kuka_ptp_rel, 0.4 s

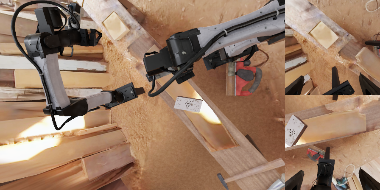R joints 86 70 81 -88 0 -12, 14 -97 243, 1 24 -97, 99 14 4, 92. L joints -22 87 101 -86 4 10, 279 188 279, 27 -18 -95, -54 -84 1, 92. Camera -65 -190 898, 3 38 -93, -35 -86 -36

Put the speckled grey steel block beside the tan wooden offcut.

R: PTP_REL {A1 29.63, A2 7.24, A3 -1.08, A4 4.07, A5 -0.13, A6 -0.36}
R: GRIP(86.6)
L: PTP_REL {A1 -22.95, A2 7.56, A3 2.90, A4 -0.61, A5 -0.67, A6 -1.15}
